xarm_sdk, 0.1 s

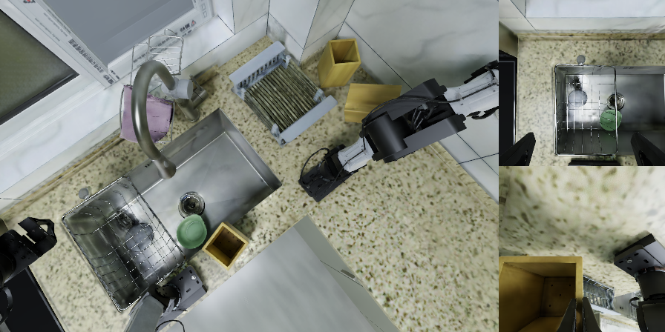R 2 -512 157, 34 14 -93, -60 79 -10, 7. L 270 357 317, 45 1 -89, 0 -100 -1, 95. Camera 39 -16 822, 16 -12 -98, -61 -79 0
right.set_servo_cartesian([1.9, -512.4, 156.5, -173.6, 20.4, -140.4])
right.set_gripper_position(67)
left.set_servo_cartesian([270.2, 357.3, 317.3, -179.5, -27.1, 0.0])
left.set_gripper_position(850)

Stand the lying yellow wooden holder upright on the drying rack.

right.set_servo_cartesian([10.4, -516.6, 183.5, -172.4, 12.4, -129.9])
right.set_gripper_position(0)
left.set_servo_cartesian([270.1, 357.3, 317.4, -179.5, -27.1, 0.0])
